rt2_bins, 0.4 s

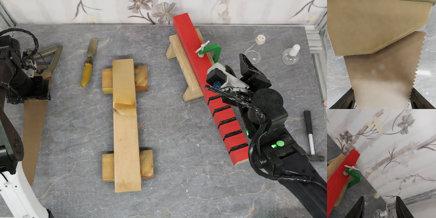R 404 -170 301, 98 18 -13, 21 -59 78, 45. L 417 417 65, 4 1 -100, 10 -99 0, 77. Camera -1 -1 958, 40 1 -92, 1 -100 -1

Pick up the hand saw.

0 128 128 128 128 128 128 134 128 129 129 129 127 127 155
